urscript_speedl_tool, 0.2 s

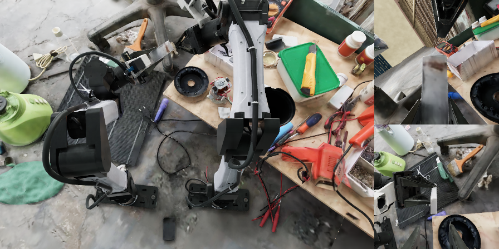R -7 545 427, -71 66 25, 59 38 71, 33. L -89 618 439, 83 -5 56, 50 52 -69, 32. Camera 842, 1 94 33, 100 -1 0

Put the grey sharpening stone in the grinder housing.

speedl(in_tool([-0.003, -0.004, 0.004, 0.00, -0.01, 0.01]), a=5) # right
rq_move(162) # right
speedl(in_tool([0.000, 0.000, 0.000, 0.00, 0.00, 0.00]), a=5) # left
rq_move(197) # left
